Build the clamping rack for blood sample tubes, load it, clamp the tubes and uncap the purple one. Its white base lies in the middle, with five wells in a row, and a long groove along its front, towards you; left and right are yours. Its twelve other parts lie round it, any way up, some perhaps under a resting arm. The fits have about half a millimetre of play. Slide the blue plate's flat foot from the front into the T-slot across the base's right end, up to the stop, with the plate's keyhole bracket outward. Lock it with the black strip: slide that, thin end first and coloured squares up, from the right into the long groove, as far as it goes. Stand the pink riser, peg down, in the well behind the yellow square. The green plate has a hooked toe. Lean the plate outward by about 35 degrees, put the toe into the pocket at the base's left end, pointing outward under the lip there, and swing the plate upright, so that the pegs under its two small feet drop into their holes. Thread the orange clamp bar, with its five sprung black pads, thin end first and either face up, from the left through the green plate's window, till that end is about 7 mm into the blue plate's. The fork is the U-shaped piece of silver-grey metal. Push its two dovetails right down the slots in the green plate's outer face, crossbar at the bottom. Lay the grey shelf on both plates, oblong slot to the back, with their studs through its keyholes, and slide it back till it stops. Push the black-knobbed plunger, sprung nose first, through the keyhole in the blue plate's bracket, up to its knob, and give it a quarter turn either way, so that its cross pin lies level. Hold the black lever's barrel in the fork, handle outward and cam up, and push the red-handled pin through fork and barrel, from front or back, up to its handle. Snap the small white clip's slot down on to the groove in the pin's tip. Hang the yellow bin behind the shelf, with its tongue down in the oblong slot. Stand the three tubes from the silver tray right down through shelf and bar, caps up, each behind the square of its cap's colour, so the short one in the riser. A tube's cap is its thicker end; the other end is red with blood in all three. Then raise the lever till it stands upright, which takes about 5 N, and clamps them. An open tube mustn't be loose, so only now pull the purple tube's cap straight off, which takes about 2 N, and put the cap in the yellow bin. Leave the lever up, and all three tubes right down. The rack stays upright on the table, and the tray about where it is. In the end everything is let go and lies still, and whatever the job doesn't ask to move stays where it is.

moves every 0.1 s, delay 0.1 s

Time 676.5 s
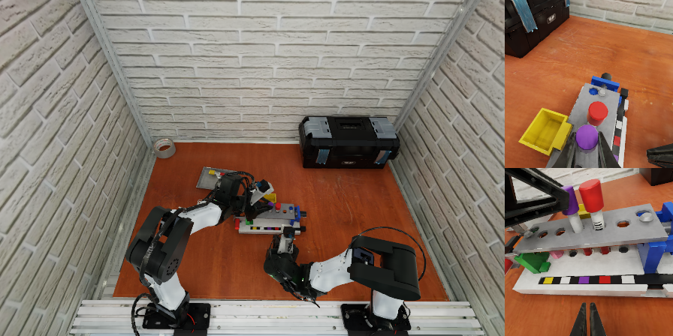C552 R521713341483539591597523508003 L517697364586545522529492405019

L500500506
L499500506
L499500505
L499500504
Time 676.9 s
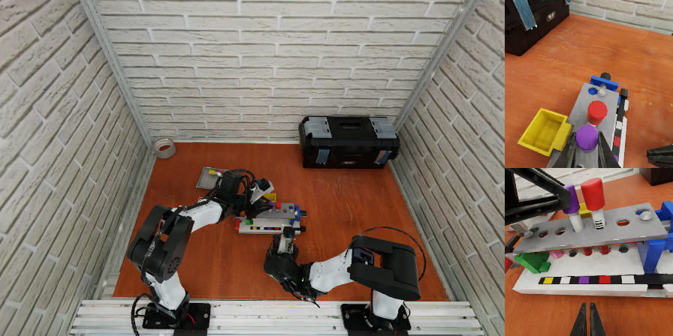C552 R521713341483539591597523508003 L517697364586546521529490405019

L499500504
L499500504
L499500504
L499500504
L499500504
L499500503
L499500503
L499500503
L499500503
L499500503
L499500503
L499500503
L500500500500500500490
L500499498
L500499498500500500533
L499499499500500500533
L500498499500500500527
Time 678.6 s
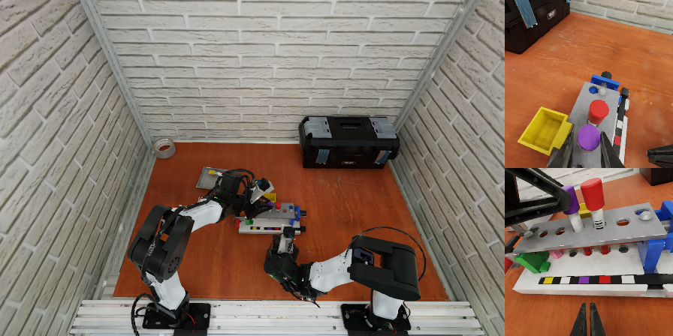C552 R521713341483539591597523508003 L517699364585548521530488405037

L503489500504502497500
L505482501506502495500
L506480502507503494500
L504479501507503494500
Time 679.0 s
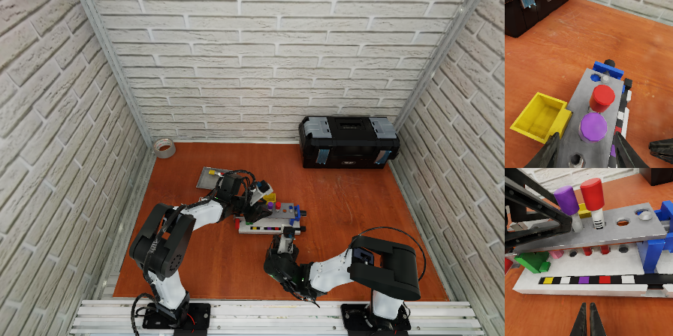C552 R521713341483539591597523508003 L515702364583552520532485406051

L501477500507503494500
L495474498507503494500
L491469496508504494500
L489461495509504493500
L491452493511506492500
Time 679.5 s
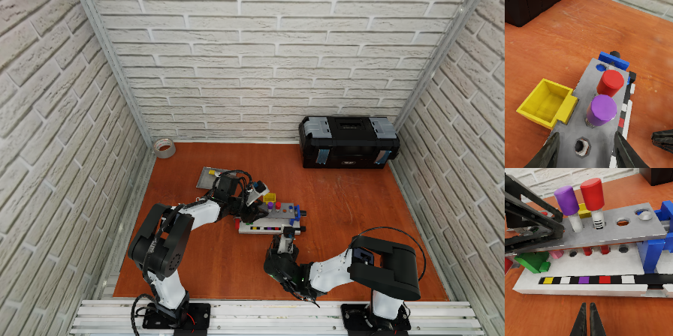C552 R521713341483539591597523508003 L511704364581555521535483408051

L495449493510506492500
L498450494509506492500
L500455499505503492500
L500456505504500492500
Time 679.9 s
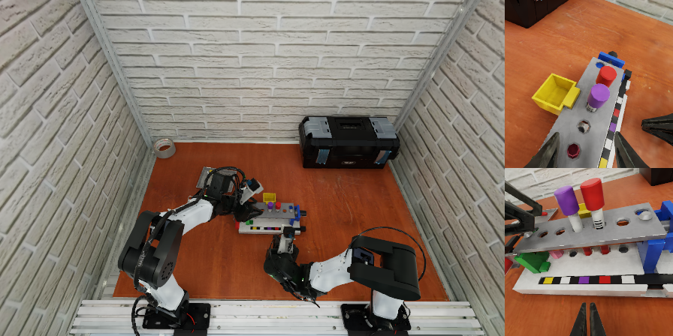C552 R521713341483539591597523508003 L506700362581555521536482409051

L498458513500496492500
L495462517497492492500
L492466521493489492490
L490472522491486492490
